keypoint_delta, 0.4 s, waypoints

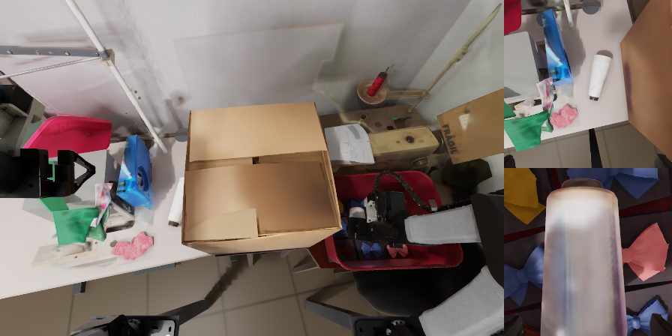R 364 762 154, 4 98 21, 99 0 -16, 88. L -319 338 168, 2 87 49, 100 -1 -2, 93. Camera 850, 0 89 45, 100 0 0

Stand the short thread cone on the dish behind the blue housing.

R502515512505497509496499511 L500500500
